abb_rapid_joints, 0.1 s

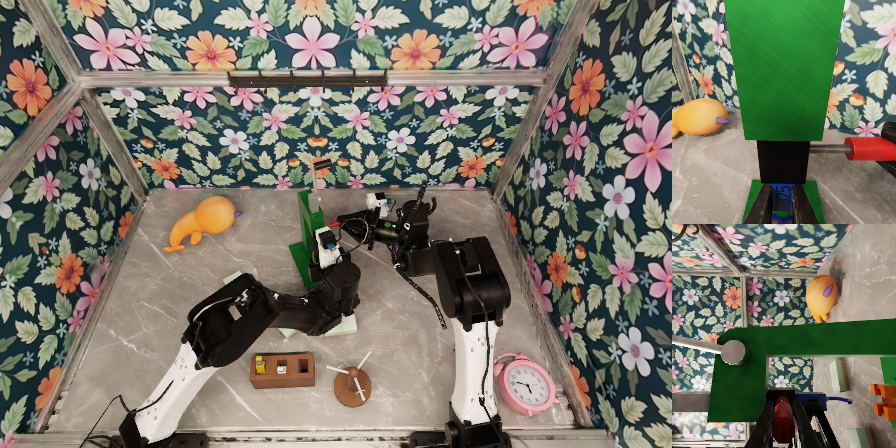R joints 10 125 68 57 -63 89, 472 -73 172, 30 95 0, 1 -1 -100, 12. L joints -54 137 80 54 -76 -3, 437 -13 139, 93 38 1, 38 -93 1, 13. Camera -125 -60 885, 64 0 -77, -1 -100 -1
T_ROB_R: MoveAbsJ [10.0,124.9,67.6,56.6,-62.7,88.7], vmax, fine, tool0;
T_ROB_R: g_MoveTo 12.3;
T_ROB_L: MoveAbsJ [-53.8,137.0,80.2,54.5,-75.5,-2.7], vmax, fine, tool0;
T_ROB_L: g_MoveTo 13.3;

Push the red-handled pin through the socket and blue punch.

T_ROB_R: MoveAbsJ [12.6,124.1,66.4,56.7,-60.0,88.5], vmax, fine, tool0;
T_ROB_R: g_MoveTo 2.1;
T_ROB_L: MoveAbsJ [-53.8,137.0,80.2,54.4,-75.4,-2.7], vmax, fine, tool0;
T_ROB_L: g_MoveTo 0.0;
